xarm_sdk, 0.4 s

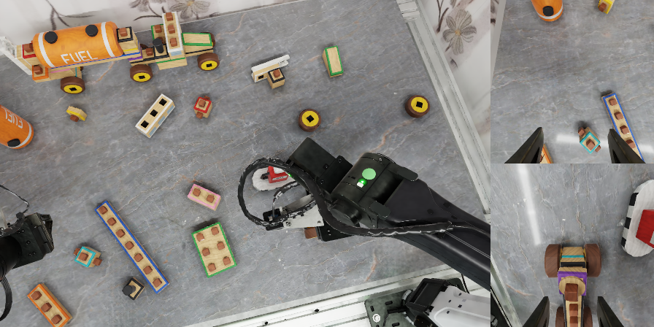R 211 -153 106, 0 0 -100, 100 -2 0, 46. L 297 359 155, 50 5 -87, 10 -99 0, 65. Camera 162 7 759, 26 -6 -96, -22 -98 0
right.set_servo_cartesian([211.5, -152.8, 106.3, 179.8, 0.0, 89.1])
right.set_gripper_position(425)
left.set_servo_cartesian([296.5, 359.3, 155.4, -179.9, -29.9, 5.9])
left.set_gripper_position(593)

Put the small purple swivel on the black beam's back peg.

right.set_servo_cartesian([212.0, -152.7, 117.3, 180.1, 0.0, 81.1])
right.set_gripper_position(426)
left.set_servo_cartesian([296.5, 359.3, 155.3, -179.9, -29.8, 5.9])
left.set_gripper_position(598)
